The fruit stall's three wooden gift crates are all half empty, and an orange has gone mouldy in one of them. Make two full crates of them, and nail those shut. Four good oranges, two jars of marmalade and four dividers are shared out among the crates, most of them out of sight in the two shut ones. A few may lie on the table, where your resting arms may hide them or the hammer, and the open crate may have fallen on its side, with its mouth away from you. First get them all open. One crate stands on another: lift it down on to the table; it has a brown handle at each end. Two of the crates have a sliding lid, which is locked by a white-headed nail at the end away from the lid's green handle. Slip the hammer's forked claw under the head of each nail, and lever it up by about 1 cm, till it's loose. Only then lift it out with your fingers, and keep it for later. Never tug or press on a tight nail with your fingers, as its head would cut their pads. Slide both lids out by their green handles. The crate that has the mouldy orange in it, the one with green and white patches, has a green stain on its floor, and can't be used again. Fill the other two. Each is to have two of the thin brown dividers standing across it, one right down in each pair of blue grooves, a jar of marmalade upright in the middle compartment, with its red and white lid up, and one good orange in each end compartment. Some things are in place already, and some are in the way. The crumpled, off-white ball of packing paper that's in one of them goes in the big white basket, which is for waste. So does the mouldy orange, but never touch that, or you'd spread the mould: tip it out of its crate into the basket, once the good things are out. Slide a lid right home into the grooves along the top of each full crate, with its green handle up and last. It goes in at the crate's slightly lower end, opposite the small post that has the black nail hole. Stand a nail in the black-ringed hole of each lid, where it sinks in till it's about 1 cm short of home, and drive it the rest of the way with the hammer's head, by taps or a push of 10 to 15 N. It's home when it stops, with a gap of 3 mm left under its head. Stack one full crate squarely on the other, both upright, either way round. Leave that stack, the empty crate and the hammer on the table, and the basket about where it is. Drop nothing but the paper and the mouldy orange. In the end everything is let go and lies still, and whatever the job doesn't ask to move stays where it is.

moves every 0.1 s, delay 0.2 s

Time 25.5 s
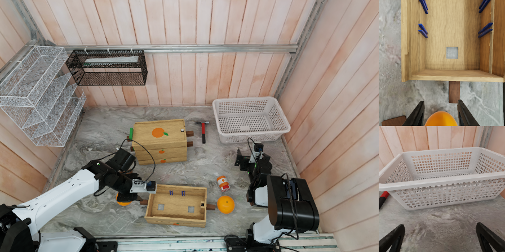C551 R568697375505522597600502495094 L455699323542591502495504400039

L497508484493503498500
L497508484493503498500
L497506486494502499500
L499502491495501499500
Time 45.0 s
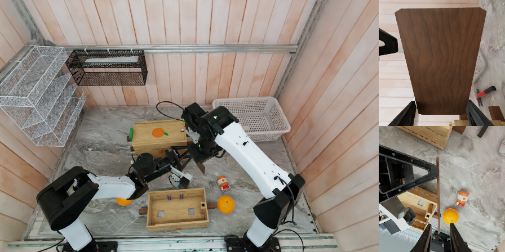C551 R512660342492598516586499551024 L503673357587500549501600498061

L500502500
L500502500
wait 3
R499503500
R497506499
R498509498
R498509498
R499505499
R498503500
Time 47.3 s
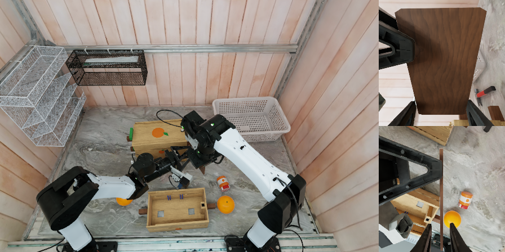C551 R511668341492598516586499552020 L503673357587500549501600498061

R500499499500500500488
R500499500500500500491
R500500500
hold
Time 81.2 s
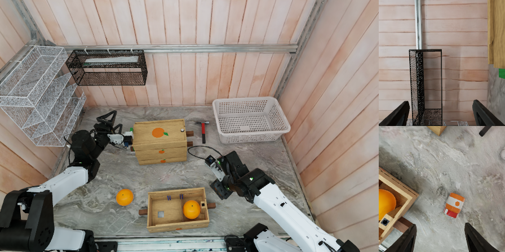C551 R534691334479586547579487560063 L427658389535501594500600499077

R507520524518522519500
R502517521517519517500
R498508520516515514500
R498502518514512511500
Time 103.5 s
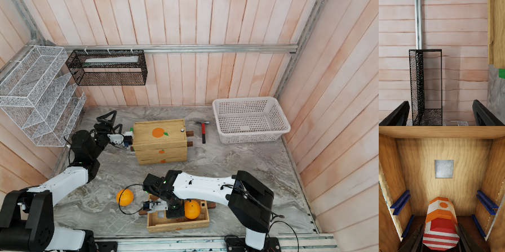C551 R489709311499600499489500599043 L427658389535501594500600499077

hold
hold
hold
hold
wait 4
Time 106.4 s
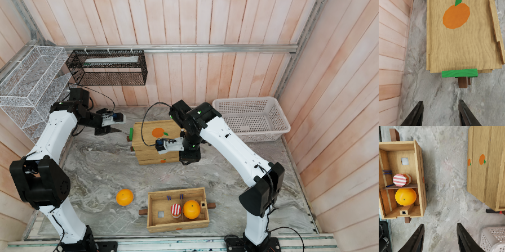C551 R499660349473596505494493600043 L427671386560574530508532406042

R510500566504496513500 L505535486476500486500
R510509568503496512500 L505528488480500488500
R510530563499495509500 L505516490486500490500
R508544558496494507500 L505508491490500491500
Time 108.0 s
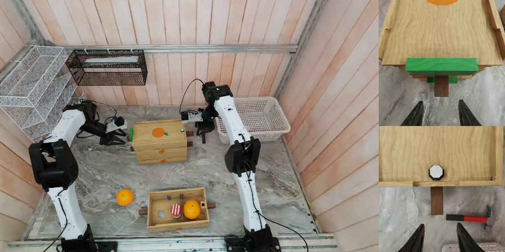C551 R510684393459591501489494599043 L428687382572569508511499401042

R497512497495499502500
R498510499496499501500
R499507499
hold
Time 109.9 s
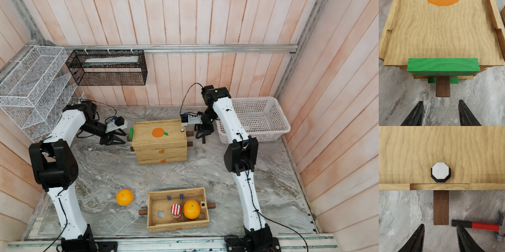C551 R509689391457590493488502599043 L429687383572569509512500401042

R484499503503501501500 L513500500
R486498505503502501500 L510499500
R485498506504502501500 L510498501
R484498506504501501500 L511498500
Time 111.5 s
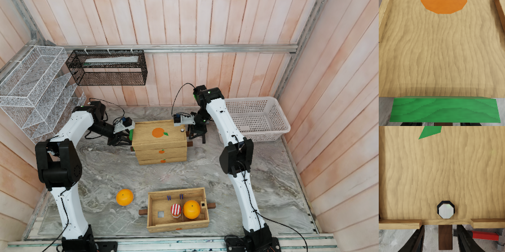C551 R501688390457590494489501599042 L436689383572569507511498401042

R500499503 L500494500
R500496502 L500497500
R500497501
hold
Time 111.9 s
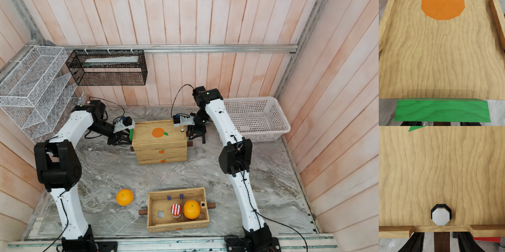C551 R501689391457590495489500599042 L436687383571569508512499401042

hold
R501501498
R501501498
hold
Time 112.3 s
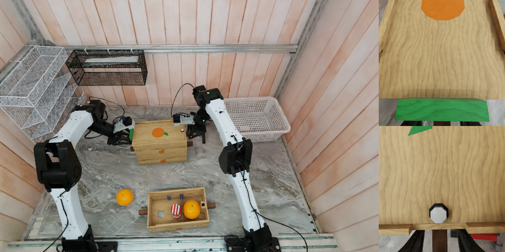C551 R501689391457590496489500599042 L436687383571570508512499401042

R500496500
R500494501
R500494500
R500494500502500501460 L500501500499500499460
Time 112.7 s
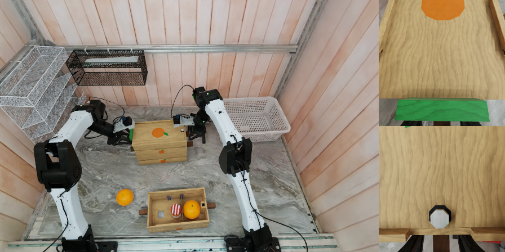C551 R501691390458590494489502599042 L436687383571570508512499401042

R500494500502500501460 L500501500499500499460
R500493500502500501480 L500501500499500499481
R500493500501500501485 L500501500499500500485
R500493500501500501485 L500501500499500500484
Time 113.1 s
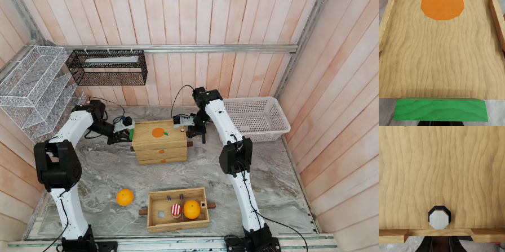C551 R501691391458590494489501599016 L436687383571570508512499401016

R500493500501500501485 L500500500499500499484
R499494500
R499495500
R499496501
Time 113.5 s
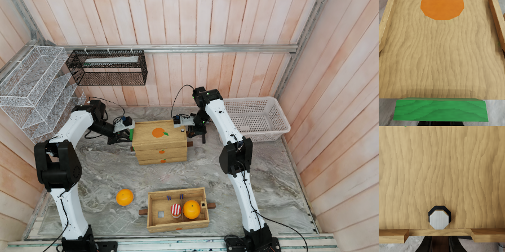C551 R501690390458591494489501599016 L436687383572569507511499401016

R498496501
R498496501
R498496501
R498498500 L500502501
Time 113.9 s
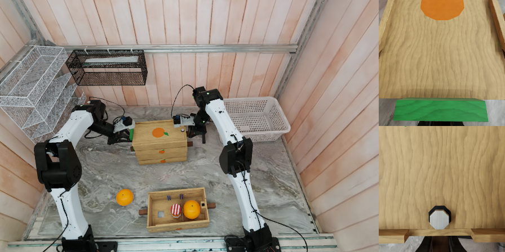C551 R502690390458591495489501599016 L436687383572569507511499401016

R498499500 L500503500
R498500500 L500503500
R498500500 L500503500
R497500500 L499502500
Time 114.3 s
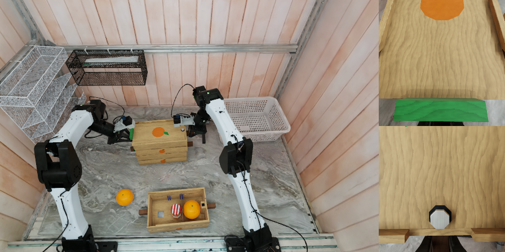C551 R502689390458591495489500599016 L436687383572569507511499401016

R497500500 L499502500
R498500500 L499502500
R498500500 L500502500
R498500500
R497498500
R498498500
R498498500
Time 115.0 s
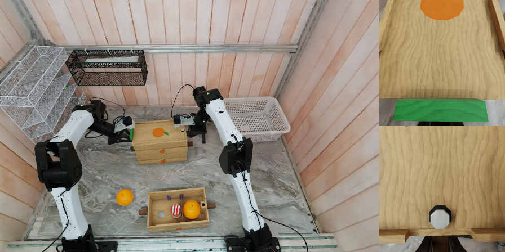C551 R502690390458591495489500599016 L436687383572569507511498401016

R498488504509500502490 L500489502509500501490
R497478507517500503490 L500479504517500502490
R502471495519501503490 L503473492518500502490
R505466485518500502490 L506469483517499502490
R504471490514500501490 L504473488514499502490
R505479488509500500490 L504481486508499501490
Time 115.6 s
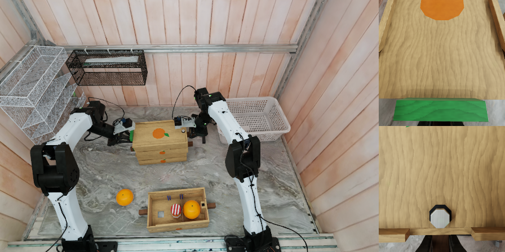C551 R503687386456590503490492599016 L438684379572568512510506401016

R505491485504500500490 L505491483504499501490
R508499473499500499490 L508498472499499501490
R510496468498500499490 L509495468498499501490
R511492467499500499490 L509491468499499501490
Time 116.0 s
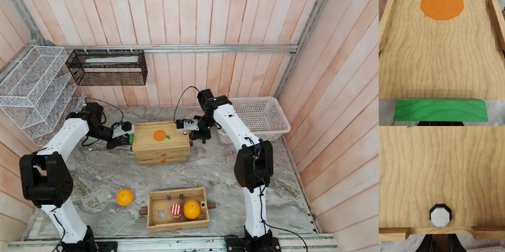C551 R505684379456590505490490599016 L440682372572568513510508401016

R511492467499500499490 L509491468499498501490
R510495467498500499490 L508493467498498501490
R509497467497500499490 L508495466497498501490
R509498469497500499490 L508496468497498501490
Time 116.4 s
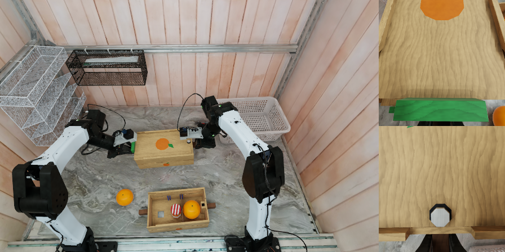C551 R510682367457590501490494599016 L444681361573568510510504401016

R508499470 L509497469498498501490
R507506474498500499490 L508504473
R506513479 L507511477499499501490
R502521488 L503519486
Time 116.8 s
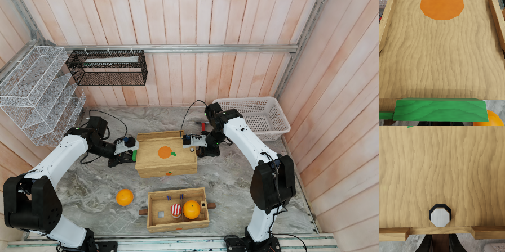C551 R513682357457590498491498600016 L448681351573568507509500400016

R500526496500499500490 L501524494
R498527501 L499525499
R498527503 L499525501502498502490
R498527504502499500490 L499525502
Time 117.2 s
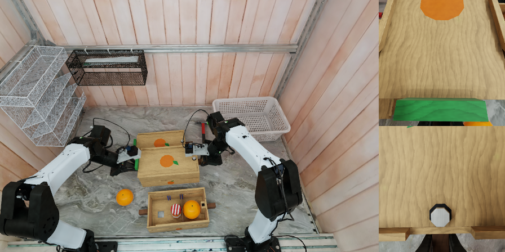C551 R514690352457590495491501600016 L449688346573568505509497400016

R499525504 L499524503
R499521505 L499520504
R499519505 L499518504
R499517505 L498517504
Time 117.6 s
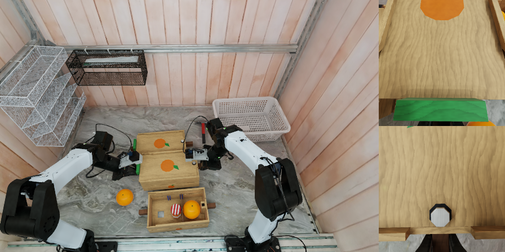C551 R514697352457590496491500600016 L449695345573568505509498400016

R498517505500499499490 L498516502
R498516504 L498515502
R498517504 L498515502
R498516503 L498513501
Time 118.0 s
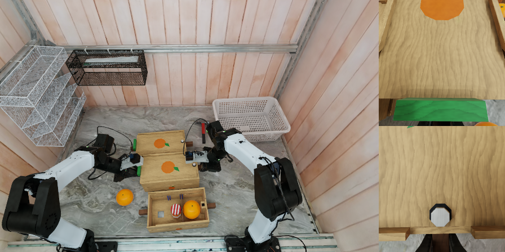C551 R514700352457590497491499600016 L449699346574568506509499400016

R498516503 L497513500499499502490
R498515502 L497513500
R498514502 L497511499
R498512502 L498509499
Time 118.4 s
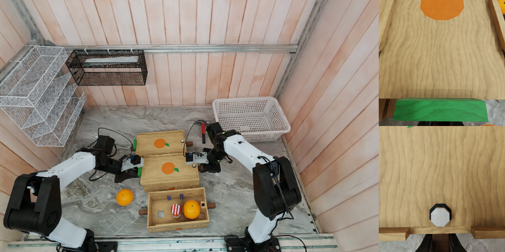C551 R515702352457590497491499600016 L449701346574567506509499400016

R498509502 L498507499
R498509502 L497506499499498502490
R498509502 L497506499498498502490
R498508501 L497505499
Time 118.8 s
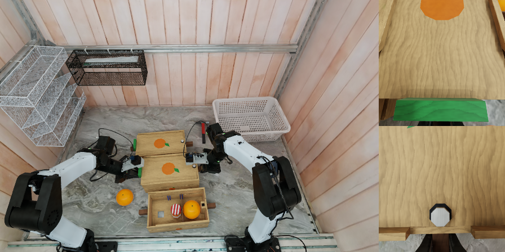C551 R515703352457590497491499600016 L449702346574567506509499400016

R499506501 L498504499
R500503500 L499502500
hold
hold
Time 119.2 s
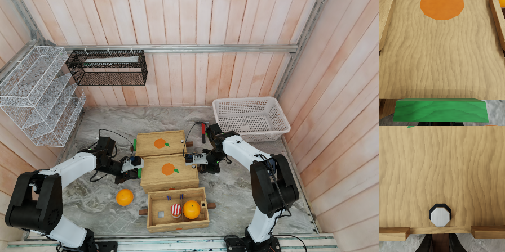C551 R514705353456590496490499600016 L449703346573568506510498401016

hold
R500503500 L500502501500500500490
R500505500500501499490 L500504501
R500509500 L500508501
R501511499 L500510501
R501509499 L500508501
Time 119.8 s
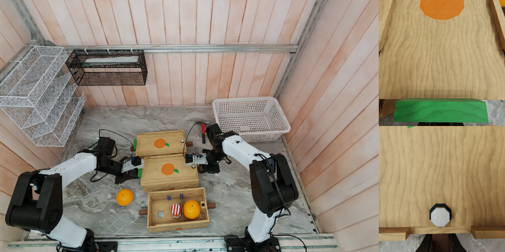C551 R514706353457590496490499599016 L449704346572569506510498401016

R501509499 L500508501
R501509499 L500508501
R501510498 L500509500
R501509498 L500508500
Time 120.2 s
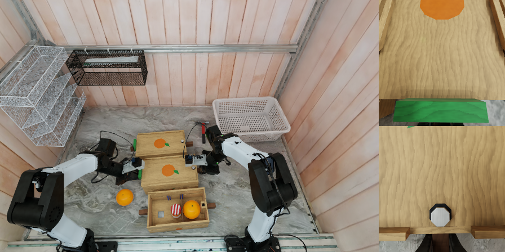C551 R514708353457590496490499600016 L449707346572569506510499401016

R501507498499501499490 L500506500
R501505499 L500503501
R501503499 L500502501
R501502499
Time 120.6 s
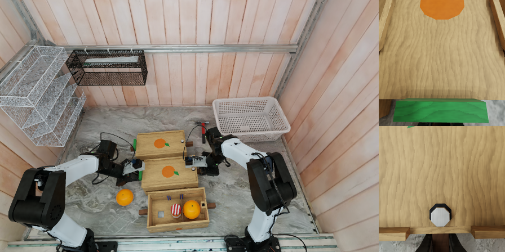C551 R514710352457590496490500599016 L448709346572569506510498401016

R501502499
R501502499
R501502499
R501502499
R501502498
R501502499
R502502499
R501502498
R501502499
R501502499
R501501499500501499519 L500501499500501500518
R501501498500501499519 L500500499500501500518
R502501499500501499516 L501500499500501500516
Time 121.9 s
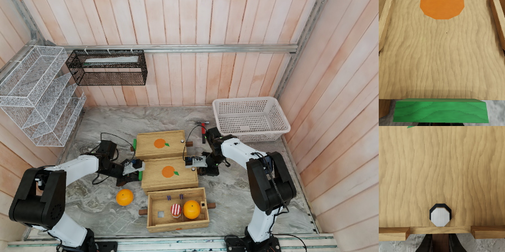C551 R514711352457590496490500600018 L448709346572569506510498401017

R507501499 L502497500
R508500499 L502496501
R507501498 L501496501
R518499496498498497500 L493495498502502499500
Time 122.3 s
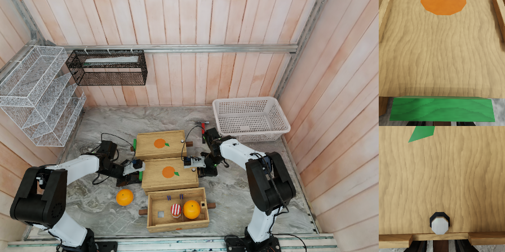C551 R512711352456590497491499600033 L448710346572570505511497401033

R529498495498497497500 L484494494501503499500
R536492495497499497500 L477492492499502499500
R536488494497499498500 L473490492
R520476503497498498500 L481480497
R505465514498497499500 L488471500502502497500
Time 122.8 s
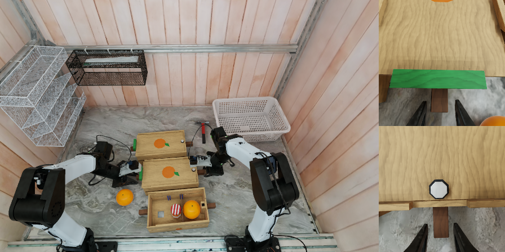C551 R522709352457590496493501600033 L441710344570571505511496401033

R492462538499499498500 L496471501503502497500
R488472552497502497500 L499474499502502497500
R489488557492511494500 L501481497501501497500
R491497556489518491500 L501486498
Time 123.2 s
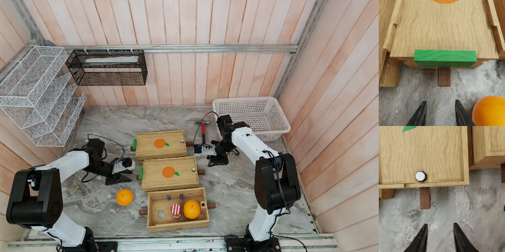C551 R521695366456590501493496600033 L438705345570571505510497401033

R494500547488527488500 L501489498
R497502541488532486500 L501489500502500497500
R499505535489536486500 L501489500502500497500
R501508536491538486500 L501491501502500498500
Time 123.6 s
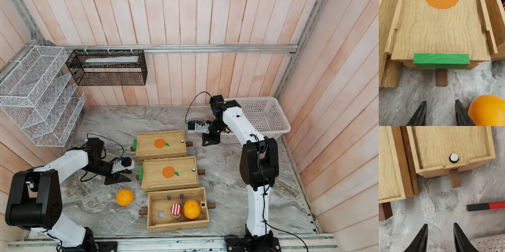C551 R516691385462592504514501599033 L438704345571570504510496401033

R501511540495540489500 L501494501
R501512544499541491500 L501497501
R502514542502541494500
R502515540505541496500
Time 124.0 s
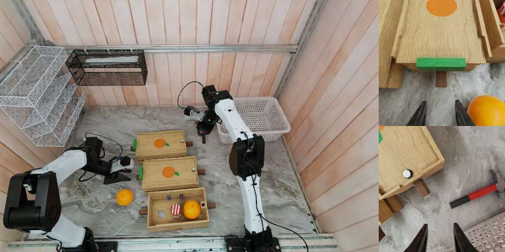C551 R514690399473595514549501587033 L438702345572569505510498401033

R504516536506541497500
R502514541509541499500
R502515542511541500500
R503517541511542501500
